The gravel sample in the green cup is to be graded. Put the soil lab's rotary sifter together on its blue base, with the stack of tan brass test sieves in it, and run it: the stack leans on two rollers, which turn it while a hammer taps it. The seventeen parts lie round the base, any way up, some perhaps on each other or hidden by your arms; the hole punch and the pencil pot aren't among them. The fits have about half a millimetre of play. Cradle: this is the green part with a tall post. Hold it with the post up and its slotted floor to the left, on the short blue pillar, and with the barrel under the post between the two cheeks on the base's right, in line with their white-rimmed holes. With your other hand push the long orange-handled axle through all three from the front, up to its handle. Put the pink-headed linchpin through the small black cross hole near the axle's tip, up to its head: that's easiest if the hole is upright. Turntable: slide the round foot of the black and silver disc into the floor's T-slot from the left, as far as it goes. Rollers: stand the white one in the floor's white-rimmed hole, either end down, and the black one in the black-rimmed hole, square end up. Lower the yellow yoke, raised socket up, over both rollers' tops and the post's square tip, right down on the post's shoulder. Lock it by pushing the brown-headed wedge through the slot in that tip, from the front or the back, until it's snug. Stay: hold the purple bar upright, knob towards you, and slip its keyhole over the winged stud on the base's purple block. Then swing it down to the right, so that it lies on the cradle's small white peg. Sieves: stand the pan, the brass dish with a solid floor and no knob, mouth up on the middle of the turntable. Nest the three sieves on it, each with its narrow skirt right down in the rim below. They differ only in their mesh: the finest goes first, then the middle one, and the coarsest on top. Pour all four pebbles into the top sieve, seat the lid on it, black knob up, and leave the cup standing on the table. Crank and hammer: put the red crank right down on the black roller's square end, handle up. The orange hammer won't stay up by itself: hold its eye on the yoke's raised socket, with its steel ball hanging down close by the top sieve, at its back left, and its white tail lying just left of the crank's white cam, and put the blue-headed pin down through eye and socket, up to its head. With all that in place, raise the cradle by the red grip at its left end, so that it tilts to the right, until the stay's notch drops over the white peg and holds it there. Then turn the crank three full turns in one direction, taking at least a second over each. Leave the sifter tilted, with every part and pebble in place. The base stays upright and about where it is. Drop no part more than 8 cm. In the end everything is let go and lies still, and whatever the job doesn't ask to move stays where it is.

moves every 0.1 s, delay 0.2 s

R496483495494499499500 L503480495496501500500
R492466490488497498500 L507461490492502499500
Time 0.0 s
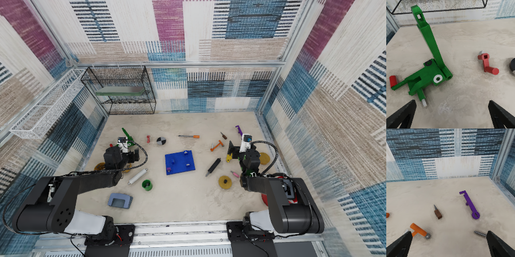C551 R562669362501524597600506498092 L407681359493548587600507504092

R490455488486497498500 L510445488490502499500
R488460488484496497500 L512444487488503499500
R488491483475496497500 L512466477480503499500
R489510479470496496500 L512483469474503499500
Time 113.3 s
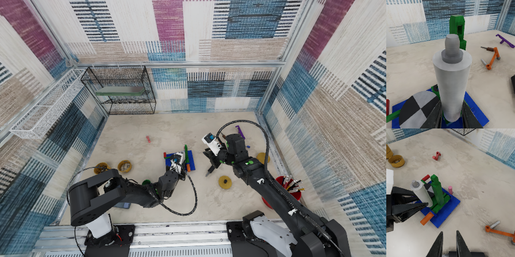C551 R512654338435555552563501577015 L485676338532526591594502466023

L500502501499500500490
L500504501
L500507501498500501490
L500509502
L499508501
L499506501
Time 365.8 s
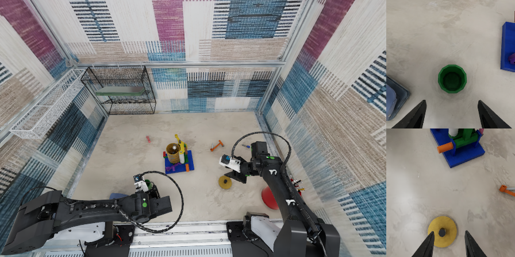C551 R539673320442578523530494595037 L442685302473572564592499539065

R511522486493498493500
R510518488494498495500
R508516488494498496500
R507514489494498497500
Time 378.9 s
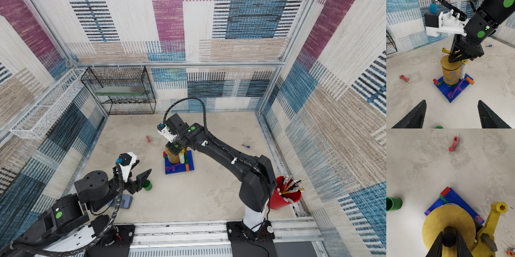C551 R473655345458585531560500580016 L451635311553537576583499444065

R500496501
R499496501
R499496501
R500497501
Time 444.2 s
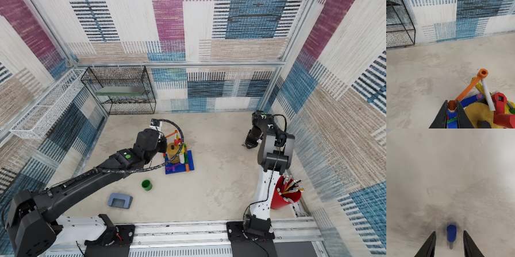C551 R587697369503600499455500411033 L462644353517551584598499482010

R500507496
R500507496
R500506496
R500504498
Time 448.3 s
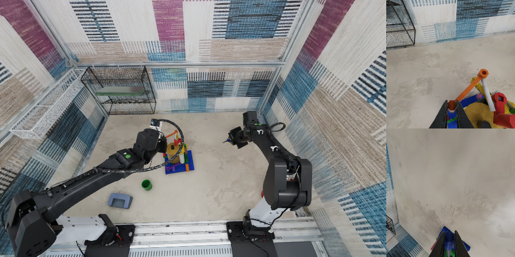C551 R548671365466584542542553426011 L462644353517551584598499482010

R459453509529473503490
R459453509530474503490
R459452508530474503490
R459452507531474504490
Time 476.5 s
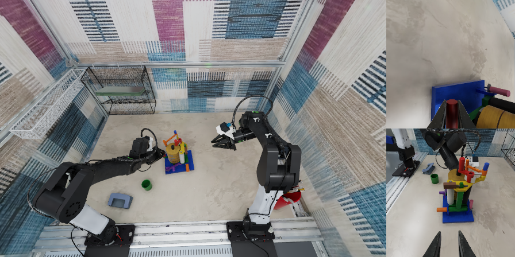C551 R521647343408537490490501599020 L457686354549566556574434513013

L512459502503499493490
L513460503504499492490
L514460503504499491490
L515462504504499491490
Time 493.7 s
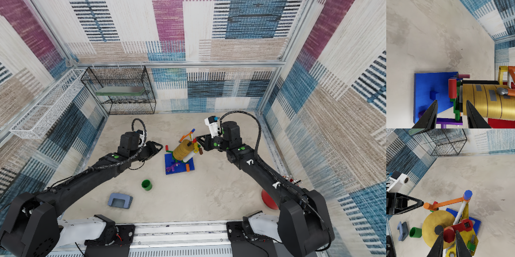C551 R505646351425542551566552555014 L456663348553561559570429511036

R520516509500501499490
R518515516
R511511522
R505507525501500500490
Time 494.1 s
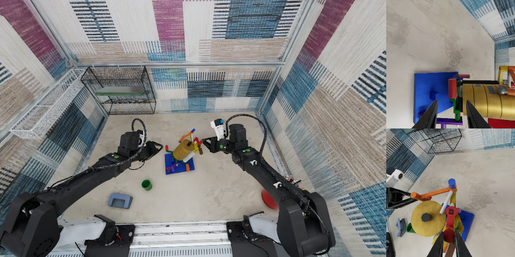C551 R512651352425543551566553553014 L456663348553561559570429511036

R497502525
R493499524
R488494520500501500490
R485491518
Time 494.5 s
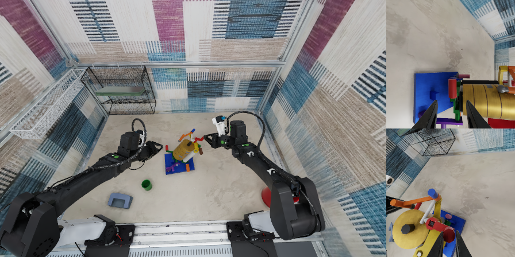C551 R513653361426543551567553553014 L456663348553561559570429511036

R482487512
R480485507
R481485498
R481484492
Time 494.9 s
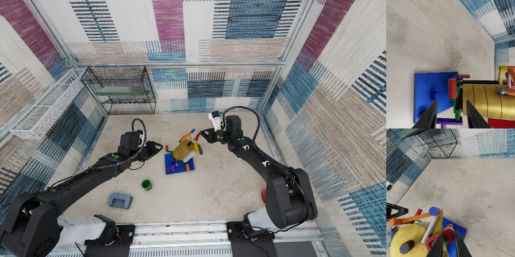C551 R509651365425542551566552554014 L456663348553561559570429511036

R485486484
R488487477499501501490
R493491471
R500495469
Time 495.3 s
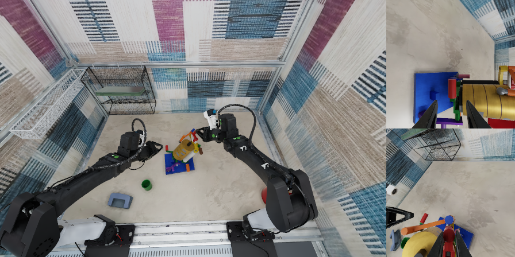C551 R503646363426542552567551554014 L456663348553561559570429511036

R508501471
R513505474499501500490
R518509480
R520512485
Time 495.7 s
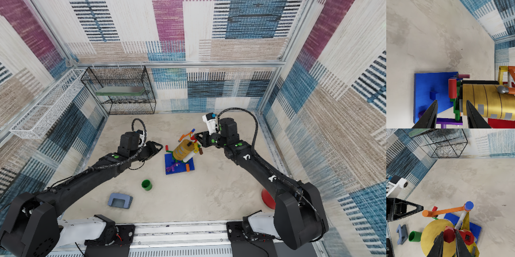C551 R503645354425541551566551555014 L456663348553561559570429511036

R522515492
R523516499
R521516508
R519516515500502500490
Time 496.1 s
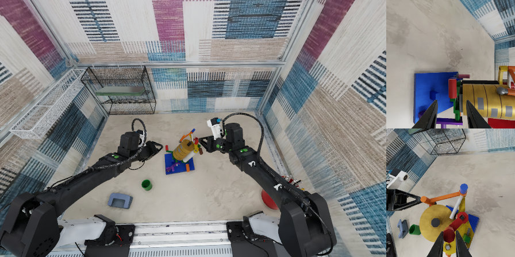C551 R508648351424542550565553555014 L456663348553561559570429511036

R512512522
R506508525
R498502525501500500490
R494499524
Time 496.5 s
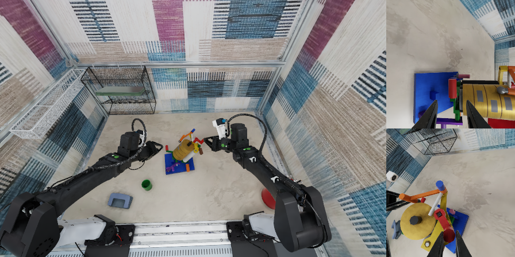C551 R514653356426543552567553552014 L456663348553561559570429511036

R488494521
R486491519
R482487513
R480486508499503499490
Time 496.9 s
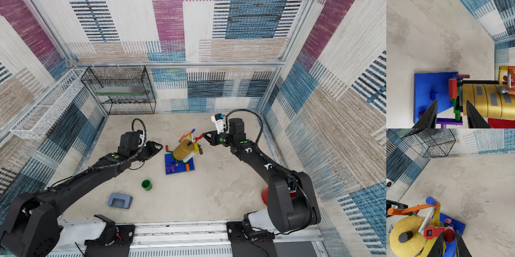C551 R512653363425542551566553553014 L456663348553561559570429511036

R481485499499503499490
R481484493498503500490
R485486485498503500490
R488487478
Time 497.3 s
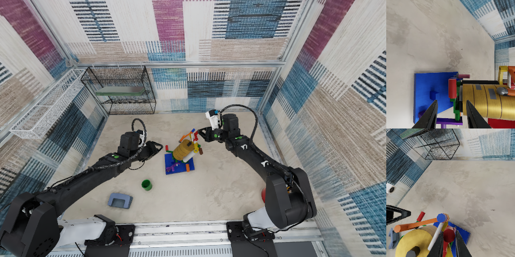C551 R506648365425542551566551555014 L456663348553561559570429511036

R493490472499501501490
R499495469
R507500471
R512504474499501501490
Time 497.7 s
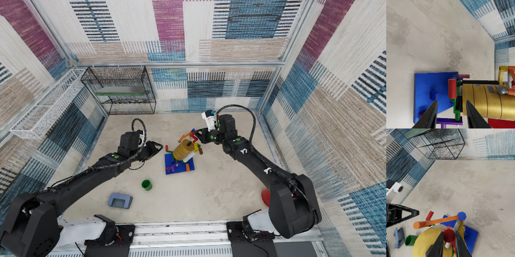C551 R501645358425542551566551555014 L456663348553561559570429511036

R517509480
R521512485
R520514491
R519513497
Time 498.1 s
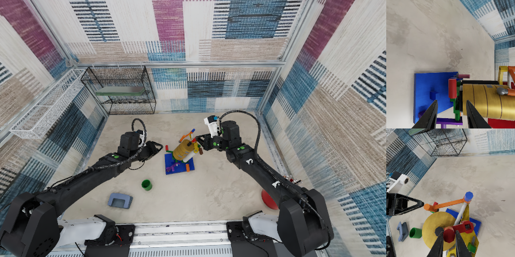C551 R505646351425542551566552554014 L456663348553561559570429511036

R516512501
R511509501
R508507503
R505505505501501500490
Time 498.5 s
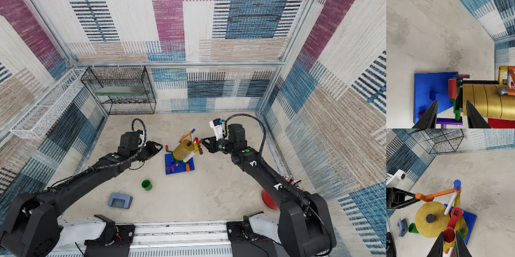C551 R510649351425542551566553554014 L456663348553561559570429511036

R505506506
R505506507
R505506508
R505505508
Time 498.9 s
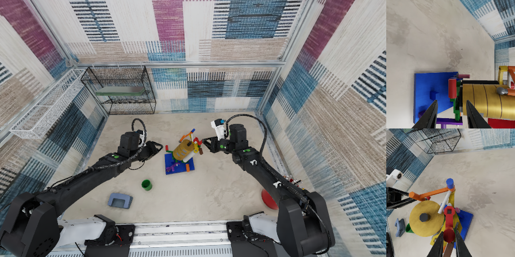C551 R512651352425543551566553553014 L456663348553561559570429511036

R503503506
R500501502
hold
hold
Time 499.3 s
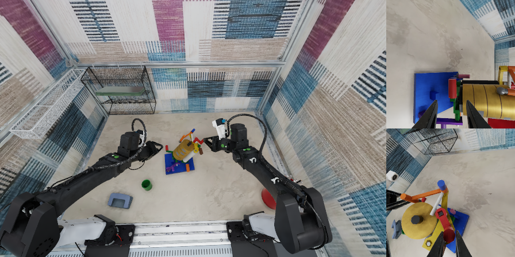C551 R513652354426543552567552552014 L456663348553561559570429511036

hold
R500500500501500500523
R499500500500500500523
R500500500500500500519
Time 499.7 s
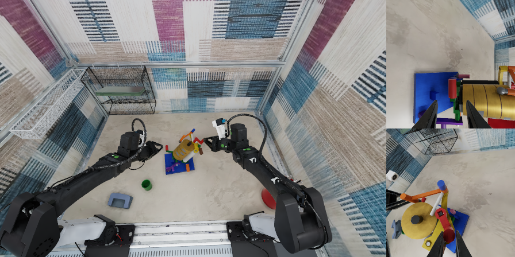C551 R513652354426543552567552553016 L456663348553561559570429511036

hold
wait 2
R510495492
R518491486500499500500
R523488481
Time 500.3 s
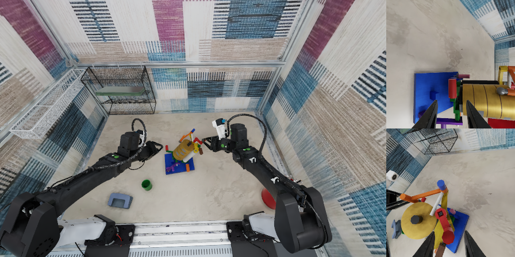C551 R513652354426542552567552553035 L456663348553561559570429511036

R517490481
R512494481
R511498482497498500500
R513499484496499500500
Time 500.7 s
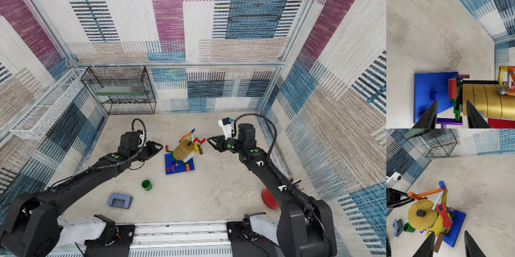C551 R519647351426540553567551554035 L456663348553561559570429511036

R511497485
R508497486
R507497487
R507495488
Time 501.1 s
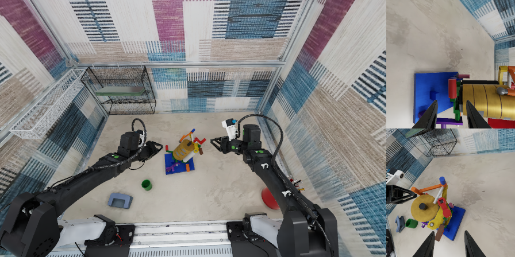C551 R523647349426541553567552554036 L456663348553561559570429511036

R508494489499500500500
R507493489
R505494491
R502495493
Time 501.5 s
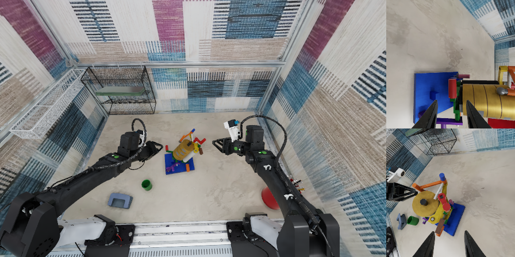C551 R526646347426542552567552553036 L456663348553561559570429511036

R501497494
R501497495
R501496495
R501496495
